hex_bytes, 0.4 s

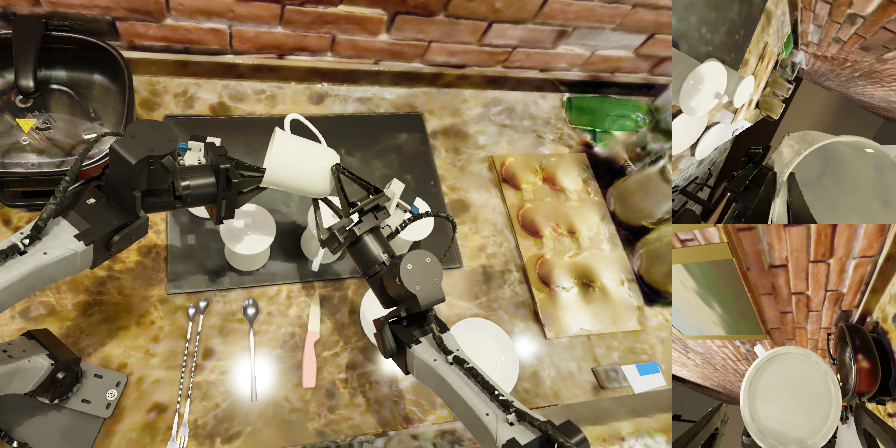R 103 568 323, -58 -14 80, -13 99 8, 93. L 17 592 340, 90 24 36, 5 -89 46, 9. Camera 862, 18 89 41, 98 -20 0

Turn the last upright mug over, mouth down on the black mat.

7E280A8A18008008000017F57FB8038047F27FBFFF
